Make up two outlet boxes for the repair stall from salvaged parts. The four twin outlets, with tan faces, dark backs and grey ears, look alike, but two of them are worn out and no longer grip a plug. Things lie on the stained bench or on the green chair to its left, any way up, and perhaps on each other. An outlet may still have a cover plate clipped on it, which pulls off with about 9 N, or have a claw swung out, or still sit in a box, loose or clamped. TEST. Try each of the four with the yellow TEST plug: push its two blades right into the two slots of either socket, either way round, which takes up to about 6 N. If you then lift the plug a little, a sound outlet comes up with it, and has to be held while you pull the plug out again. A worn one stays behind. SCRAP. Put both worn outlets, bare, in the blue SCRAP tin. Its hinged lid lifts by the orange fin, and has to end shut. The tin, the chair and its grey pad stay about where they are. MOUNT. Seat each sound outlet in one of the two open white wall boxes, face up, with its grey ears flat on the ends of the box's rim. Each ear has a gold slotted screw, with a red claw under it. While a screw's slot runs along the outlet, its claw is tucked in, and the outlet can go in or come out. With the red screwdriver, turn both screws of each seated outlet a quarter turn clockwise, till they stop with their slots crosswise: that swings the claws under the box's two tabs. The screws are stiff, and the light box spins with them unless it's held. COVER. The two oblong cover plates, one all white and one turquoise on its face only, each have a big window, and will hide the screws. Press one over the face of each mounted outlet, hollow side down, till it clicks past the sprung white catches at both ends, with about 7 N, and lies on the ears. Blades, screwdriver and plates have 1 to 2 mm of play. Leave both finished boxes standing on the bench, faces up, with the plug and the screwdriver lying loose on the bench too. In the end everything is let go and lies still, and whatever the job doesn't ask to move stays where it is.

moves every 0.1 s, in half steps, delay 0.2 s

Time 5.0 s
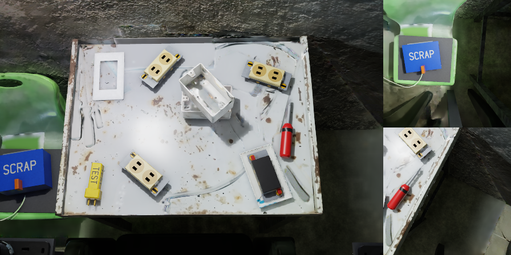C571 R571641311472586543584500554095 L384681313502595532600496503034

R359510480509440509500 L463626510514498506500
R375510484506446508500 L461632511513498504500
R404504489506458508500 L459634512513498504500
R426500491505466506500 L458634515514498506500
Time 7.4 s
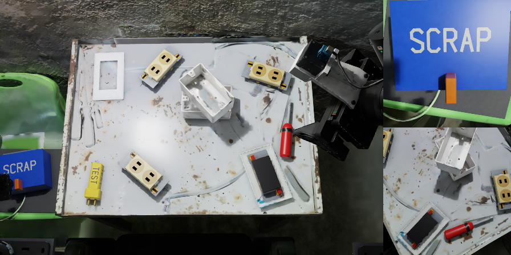C571 R539644305449581528548500587095 L365772301496595530599500512034

hold
L503518496
L508538494
L506556495497498499500
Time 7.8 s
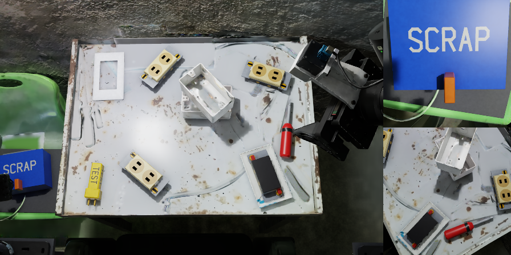C571 R539644305449581528548500587095 L365773301496595530599500512034

L504558500
L496538509
L491530514503496505500
L494526514
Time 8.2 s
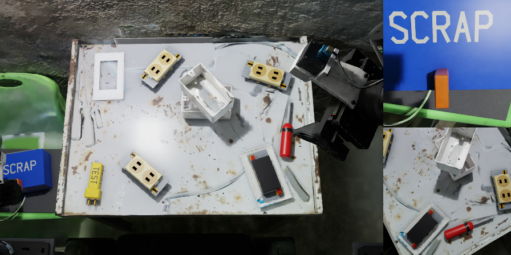C571 R539644305449581528548500587095 L367782299498596528599498513034

L494528514
L497524511
L495518507
L496516505
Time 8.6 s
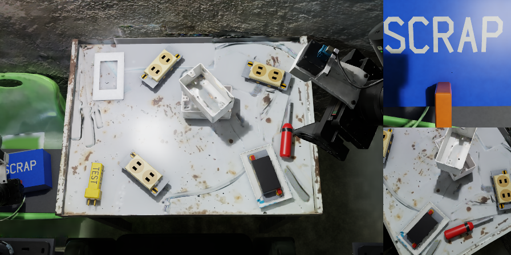C571 R539644305449581528548500587095 L367787301497596529599499513034

L496516505
L497518504
L498518505
L499514503
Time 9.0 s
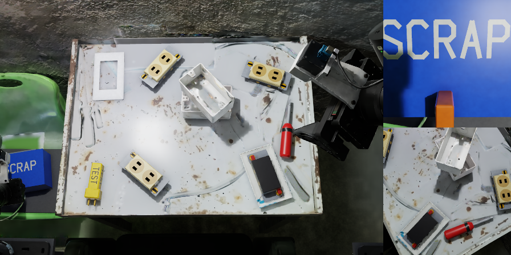C571 R539644305449581528548500587095 L366789302497595530599499514034

L498508501
L496502500
L496502500
hold
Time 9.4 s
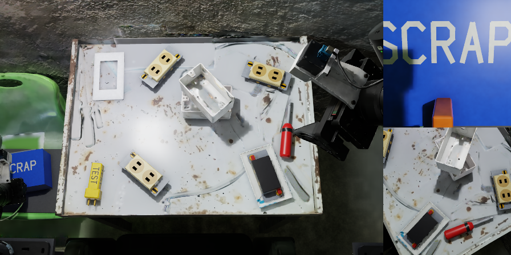C571 R539644305449581528548500587095 L366791302497595530599499513034

hold
hold
hold
hold
L500500500500500500495
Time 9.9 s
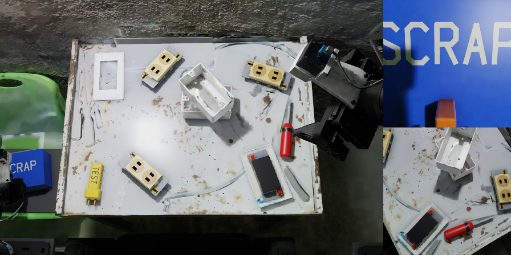C571 R539644305449581528548500587095 L366791302496596529599500514034

L500500500500500500495
L502500499500502500495
L502500499500502500495
L503500501500502500495
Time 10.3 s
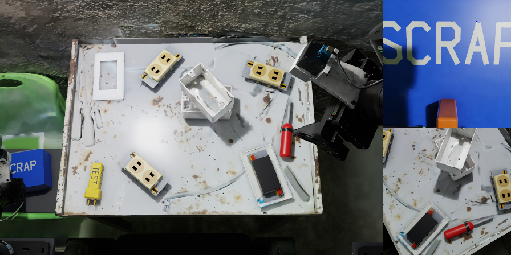C571 R539644305449581528548500587095 L366791302496596529599500514028

L502500499500502500495
L502500499499500498495
L500500500500500500495
L500500500500500500495
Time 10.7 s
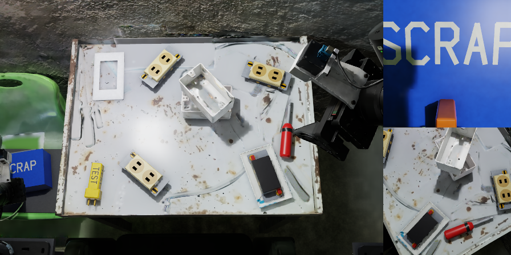C571 R539644305449581528548500587095 L366791302496596529599500514020

L500500500500500500495
L500500500499500498495
L502500499501500497495
L504500500501500497495
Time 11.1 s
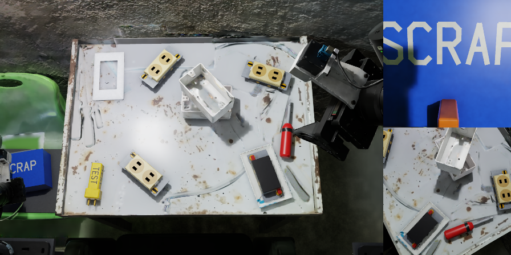C571 R539644305449581528548500587095 L365791302495596529599501514013

L507500501501502497495
L507500501501502497495
L504500500501500497508
L504500500
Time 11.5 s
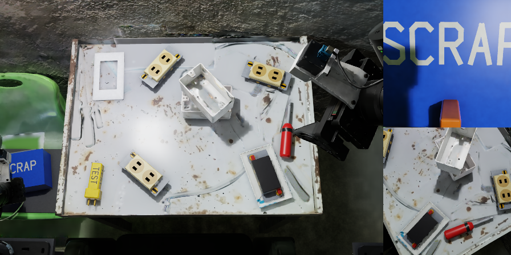C571 R539644305449581528548500587095 L365791302494596529599501515012

L504500500
L504500500
L504500500
L504500500
L504500500
L504500500
L504500500
L504500500
L504500500
L504500500
L504500500
L504500500
L502488504
L501478506504500500500
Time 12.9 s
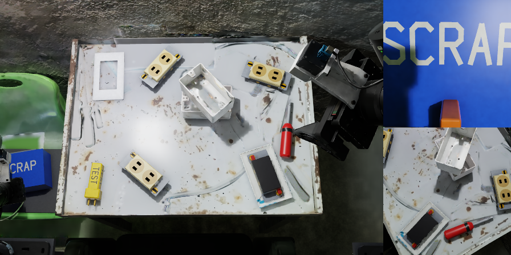C571 R539644305449581528548500587095 L365791302495596529599501515012

L501466511
L500456513506502499500
L498450519507502501500
L498450521507502501500
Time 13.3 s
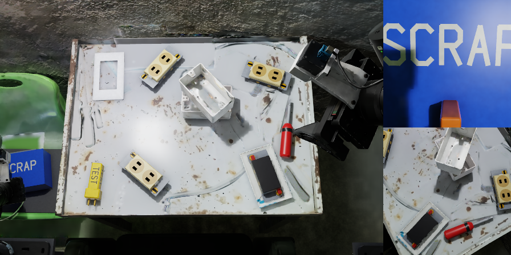C571 R539644305449581528548500587095 L365789303495595531599500515012

L499448528507502501500
L498444535510502502500
L496444540510504502500
L494446546510504502500
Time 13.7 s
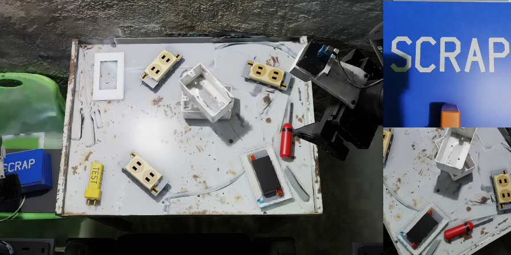C571 R539644305449581528548500587095 L365782305495594534599500516012

L494450550511504503500
L495452552513504503500
L495454559515504503500
L493456564515502503500
